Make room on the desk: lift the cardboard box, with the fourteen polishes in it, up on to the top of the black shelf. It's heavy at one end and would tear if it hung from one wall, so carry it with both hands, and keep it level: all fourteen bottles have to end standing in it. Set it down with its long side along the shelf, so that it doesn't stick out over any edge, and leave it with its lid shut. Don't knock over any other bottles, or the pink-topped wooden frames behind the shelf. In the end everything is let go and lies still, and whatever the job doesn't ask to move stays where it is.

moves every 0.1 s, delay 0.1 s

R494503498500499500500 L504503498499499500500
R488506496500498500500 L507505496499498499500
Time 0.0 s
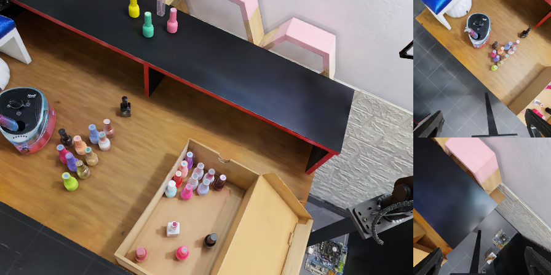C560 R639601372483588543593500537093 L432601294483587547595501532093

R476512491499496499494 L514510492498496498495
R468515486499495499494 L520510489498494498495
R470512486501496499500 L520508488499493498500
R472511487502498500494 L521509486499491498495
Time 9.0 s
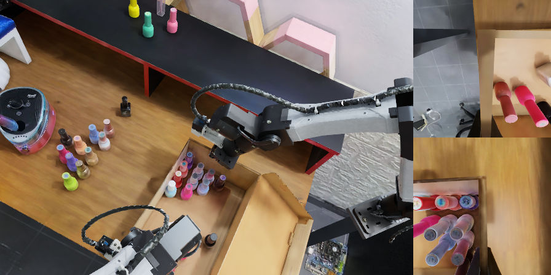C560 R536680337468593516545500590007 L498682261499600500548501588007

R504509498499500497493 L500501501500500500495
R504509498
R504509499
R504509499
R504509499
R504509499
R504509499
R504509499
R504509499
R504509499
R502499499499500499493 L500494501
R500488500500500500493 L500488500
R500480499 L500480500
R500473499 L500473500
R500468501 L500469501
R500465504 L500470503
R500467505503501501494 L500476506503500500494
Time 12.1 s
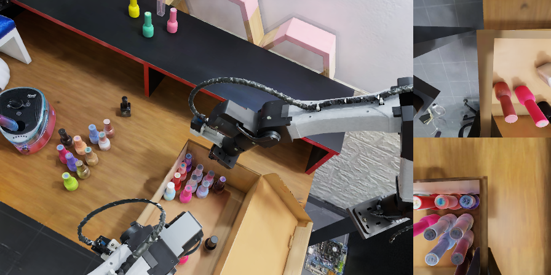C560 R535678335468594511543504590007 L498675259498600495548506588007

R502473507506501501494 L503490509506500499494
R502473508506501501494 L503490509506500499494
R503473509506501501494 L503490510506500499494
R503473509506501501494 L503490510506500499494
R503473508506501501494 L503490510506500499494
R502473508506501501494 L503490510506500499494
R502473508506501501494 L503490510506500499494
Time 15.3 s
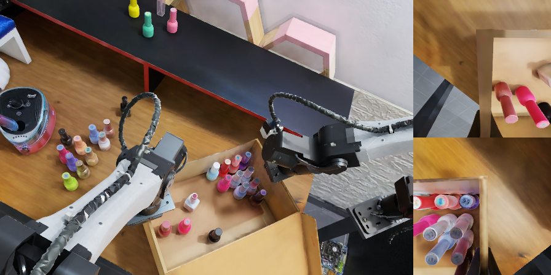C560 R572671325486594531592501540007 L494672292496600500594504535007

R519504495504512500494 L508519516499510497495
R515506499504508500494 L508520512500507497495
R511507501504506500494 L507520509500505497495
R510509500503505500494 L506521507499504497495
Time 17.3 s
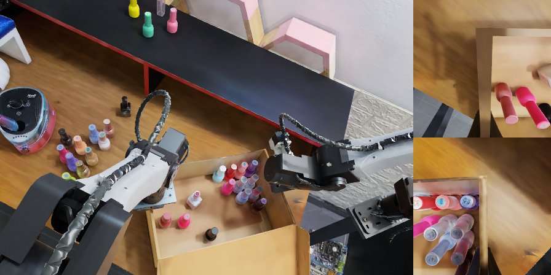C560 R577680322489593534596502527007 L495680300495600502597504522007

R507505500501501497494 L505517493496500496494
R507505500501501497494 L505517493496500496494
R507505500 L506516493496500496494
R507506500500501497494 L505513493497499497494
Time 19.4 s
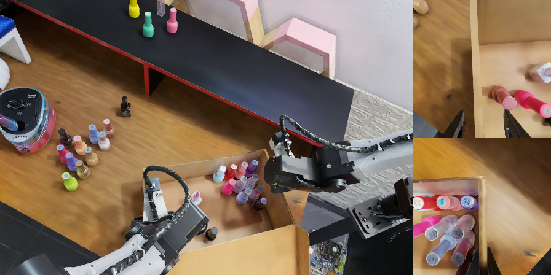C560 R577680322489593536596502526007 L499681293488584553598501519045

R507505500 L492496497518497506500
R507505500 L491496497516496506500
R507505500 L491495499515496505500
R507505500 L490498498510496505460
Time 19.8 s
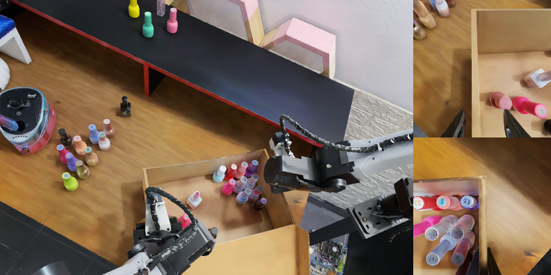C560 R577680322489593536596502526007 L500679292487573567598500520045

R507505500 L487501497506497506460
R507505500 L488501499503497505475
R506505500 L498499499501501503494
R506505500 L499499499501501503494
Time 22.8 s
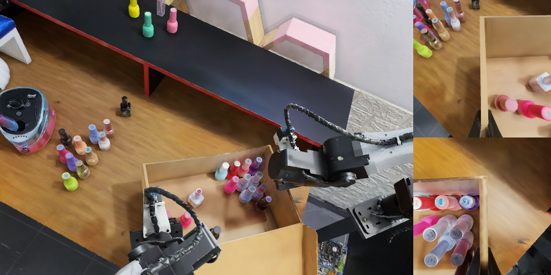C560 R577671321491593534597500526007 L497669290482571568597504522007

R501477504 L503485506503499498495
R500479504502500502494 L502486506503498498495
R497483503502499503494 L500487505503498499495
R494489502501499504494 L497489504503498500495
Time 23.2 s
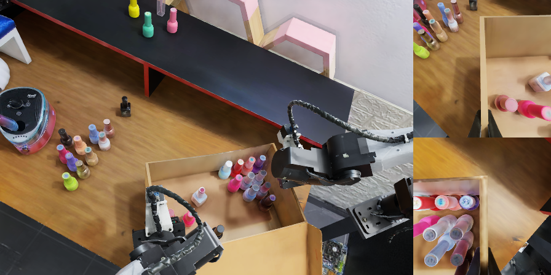C560 R579668321493593535597498526007 L499668291483571569598502521007

R492492502501499504494 L495491503502498500495
R492492502501499504494 L495491503502498500495
R491492502501499504494 L495491503502498500495
R491492502501499504494 L495491503502498500495
R491492502501499504494 L495491503502498500495
R492493502501499504494 L495491503
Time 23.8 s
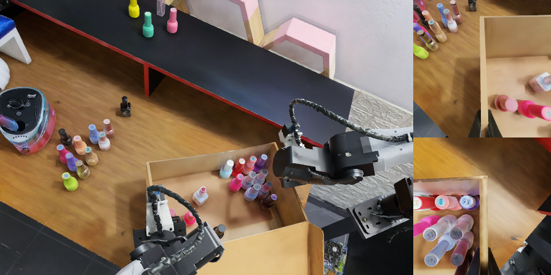C560 R579667321493593535597498526007 L499667291484570569598502521007

R493494502501499504494 L497493503
R494495502501499504494 L499494503
R495496502501499503494 L500496503
R495496502501500503494 L500496503
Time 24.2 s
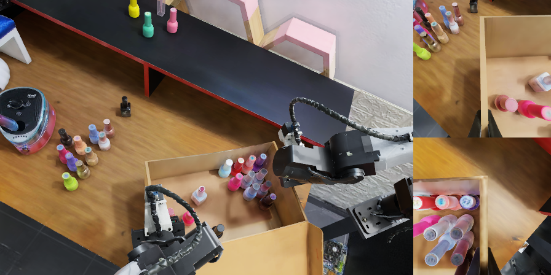C560 R578666321492593535597499526007 L498666291483570569598502521007

R495488502501500503494 L500488503
R495480502501500503494 L500479503
R495470502501499503494 L500470503
R496465502 L500465503
R496463502 L500463503
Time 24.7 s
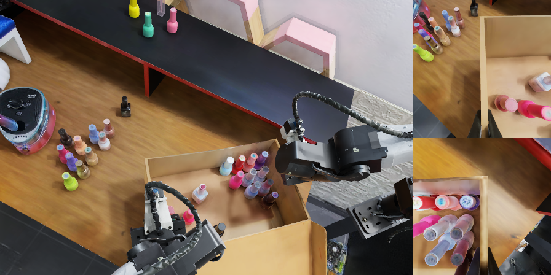C560 R578661321492593535597499526007 L498661291483570569598502521007

R495462502 L500462503
R495460503 L500461504
R496460503 L501460504
R497460507 L503460508
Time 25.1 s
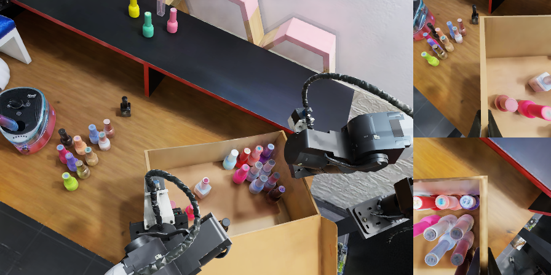C560 R578650321492593535597499526007 L498650291483570570598502521007

R499460510 L504460511
R501461514501500503494 L506461517
R504463516501501503494 L508463521501501500495
R509466517500503502494 L512467529501503499495
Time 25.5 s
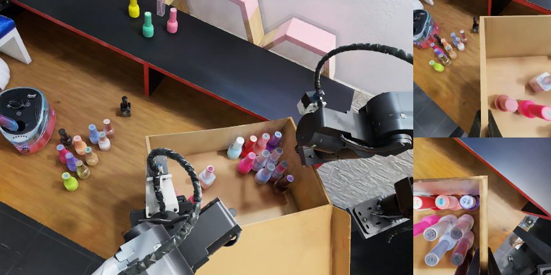C560 R579639324491593536597499526007 L499638294483569570598503522007

R513468518500505502494 L514470534500505499495
R515472518500507502494 L516474540500507498495
R517475517500508502494 L517478543500508498495
R513482512500507501494 L515486534500507498495
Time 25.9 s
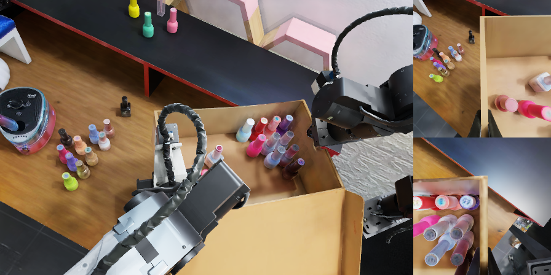C560 R583630330492593536598500522007 L502628303485569571598503517007

R514486512500507501494 L515490536500508498495
R515488513500508502494 L516491540500509498495
R513489513501508502494 L515491540501509498495
R515490514501509502494 L517493543501510498495
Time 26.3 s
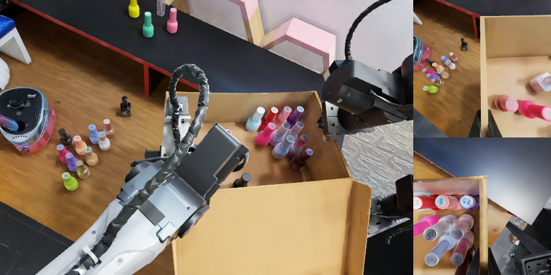C560 R587626333495593536599499515007 L504626311490570571599503511007

R515492514502510502494 L517495545501511498495
R514493514502510503494 L517495545501510498495
R514494515502511502494 L518497548502511498495
R514496515502511503494 L518498549502512498495
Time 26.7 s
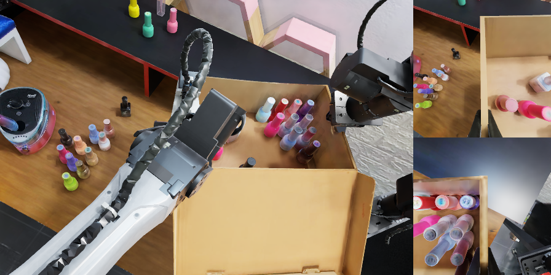C560 R593625337499594535600499505007 L508624324497571571600503501007

R512497515503511503494 L517499548502511498495
R512498515503511503494 L519498550502512498495
R512499515503512503494 L519499550502512498495
R511500515503511503494 L519499549502512498495
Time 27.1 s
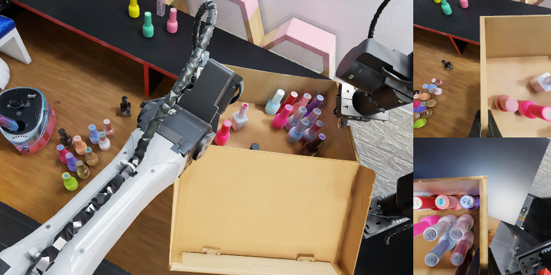C560 R597624341503594535600498496007 L512624335504571570600503492007

R510500516504512503494 L519500550502512498495
R510501516504512503494 L520500550502512497495
R508500515504511503494 L518499547502511497495
R508501516504511503494 L519500547502511497495
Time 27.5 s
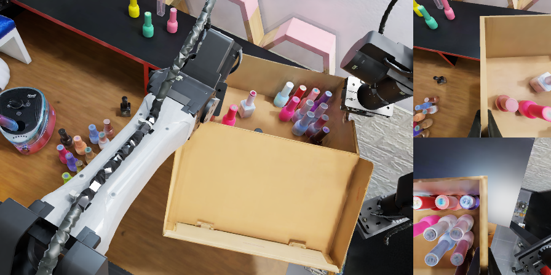C560 R602624345508594534599498483007 L517624350512571569598503479007

R508500517504511503494 L520499548502511497495
R506500516505510503494 L517499542502510497495
R505501517505509502494 L518501542502510496495
R506501518504510502494 L519501543501510496495
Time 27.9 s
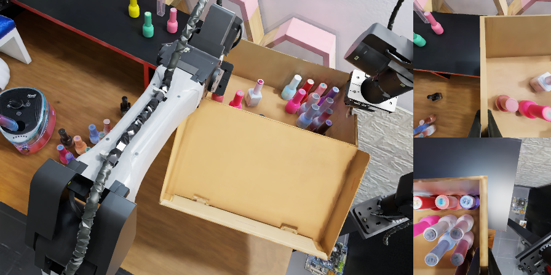C560 R606624348511594533597498474007 L522624361519571568595503470007

R503501516504508502494 L515501535501508496495
R502503516504507502494 L515505534501507496495
R502506517504506502494 L513507531500506496495
R501513519504506502494 L512513533500506496495
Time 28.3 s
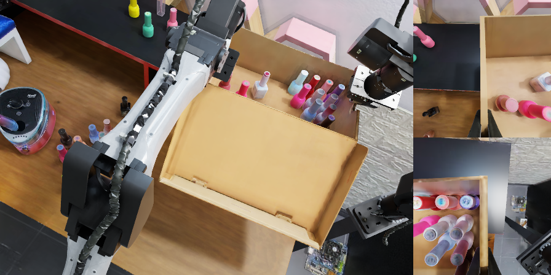C560 R610624351514594532594498466007 L527624372525571566592503462007

R500520520504505502494 L512522531500505496495
R498525518504503502494 L508527523500503496495
R496524516504501502494 L505526517500501496495
R495520515504500502494 L503520513501500496495
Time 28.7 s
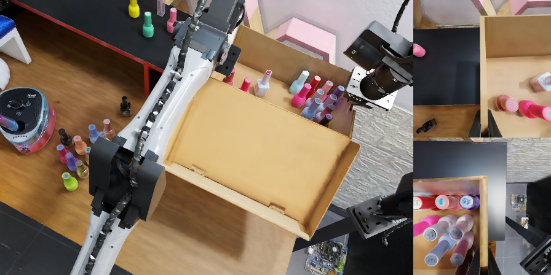C560 R612630354516594531592498461007 L530630379528572564590503457007

R495515514505500502494 L502516513502500496495
R493512514506500502494 L501511511503500496495
R492510513506499503494 L499508510503500496495
R492511511505499503494 L499510508502500496495
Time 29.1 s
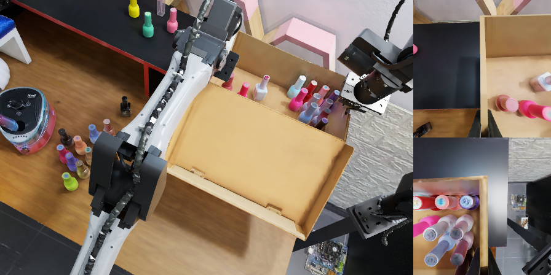C560 R612635355517594531592497460007 L531635380529572564590502457007

R492511510505500503494 L500510507501500497495
R493511508504500503494 L500512506500500496495
R493513507503500503494 L500514505499500496495
R493511507503500503494 L500514504499500496495
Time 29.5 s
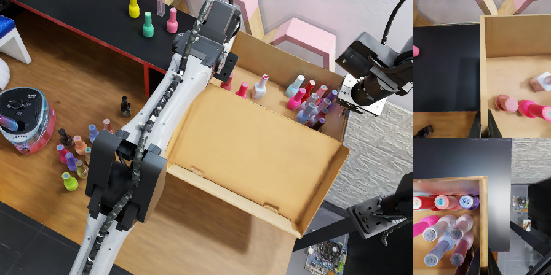C560 R612637356516593533592498460007 L531636381528570565590504457007

R493509506 L500514503498500496495
R493509505 L500514503498500496495
R493509505 L500514503498500496495
R493509505 L500513503498500496495
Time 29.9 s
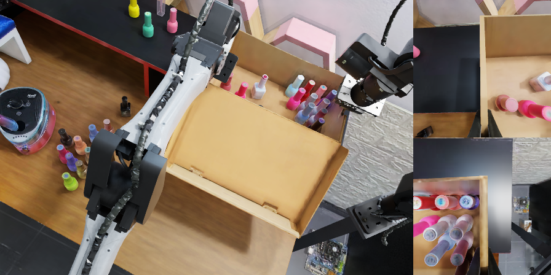C560 R612637356516593534592499461007 L531636381528570566590504457007

R494509506 L500514503497500496495
R494509506 L500514503497500496495
R494509505 L500514503497500496495
R495509504 L500514503497500496495
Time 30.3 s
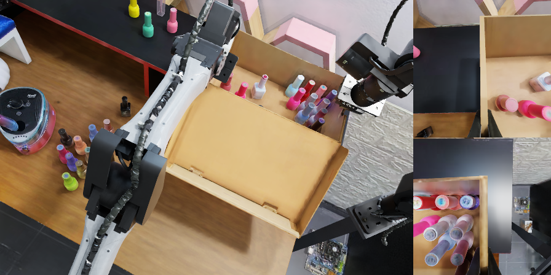C560 R612637356515593534592500461007 L531636381528569566590504457007

R495509504 L500513503497500496495
R495509504 L500514503497500496495
R495509504 L500513503497500496495
R494509504 L500513503497500496495
R495509504 L500513503497500496495
R495509504 L500513503497500496495
R495509504 L500513503497500496495
R495509504 L501513503497500497495
R498505502 L501504502499500498523
R500501500 L501495500500500500523
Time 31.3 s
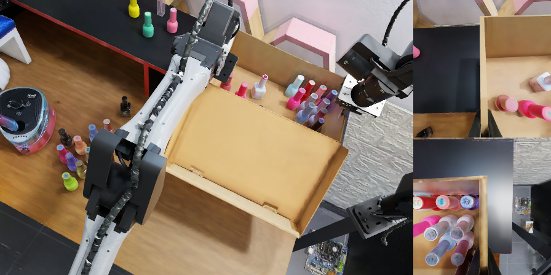C560 R612637356514593535592501461007 L531636381529569566590504457009

L501485498502500499518
L504475494505501497500
L506463487507501493500
L505449480510500489500
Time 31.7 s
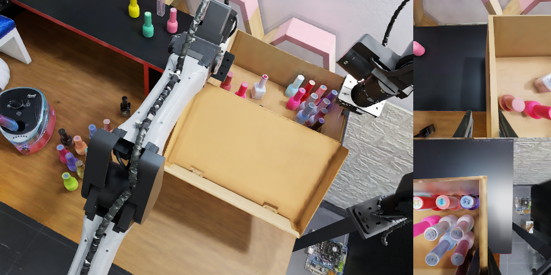C560 R612637356514593535592501461007 L528636381527569567591504459028

L506441480512500488500
L509441474512498484491
L511450468510495481491
L510464464506494481494
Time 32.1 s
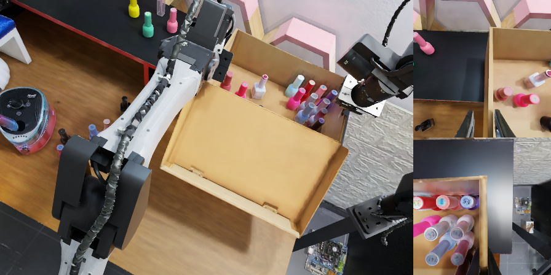C560 R612637356514593535592501461007 L526627374528564572593499464023

L513468462505494480492
L514468461505493479492
L512470461505493480495
L512474460504493480500
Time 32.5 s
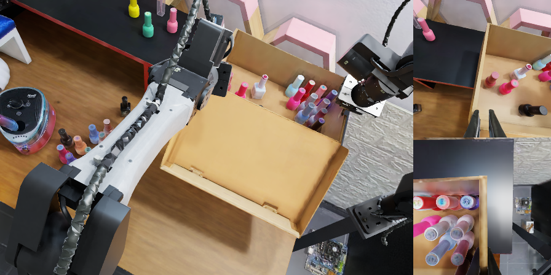C560 R612637356514593535592501461007 L525624361530559574595485473012

L512479460504493479500
L511487458503492479500
L511492458502492479500
L511493459502493479500
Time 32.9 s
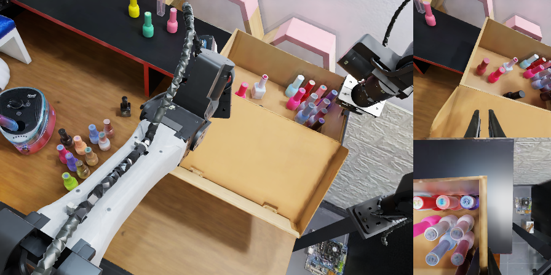C560 R612637356514593535592501461007 L526624347532555577594470483012

L511494460501493479500
L510490471502495483500
L511491470502495483500
L510494468502494483500
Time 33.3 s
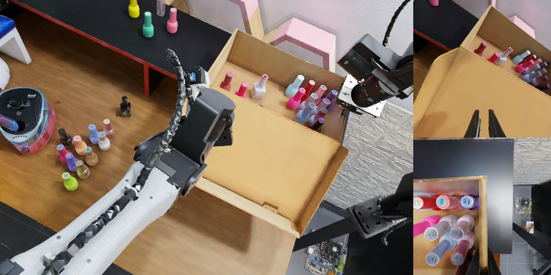C560 R612637356514593535592501461007 L527627336533553578590457490012

L509501459500494482500
L509496468501495485500
L508495470501495484495
L507496468501494483495
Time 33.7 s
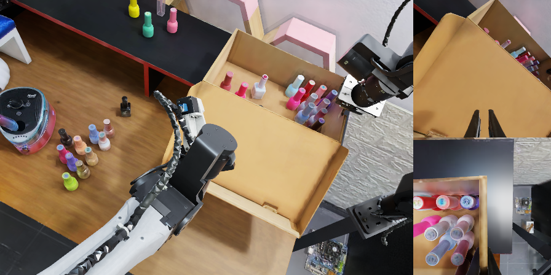C560 R612637356514593535592501461007 L528631324535549580583445498010

L507503460500494482500
L507499468500495485500
L506498470500494484500
L506499468500493483500
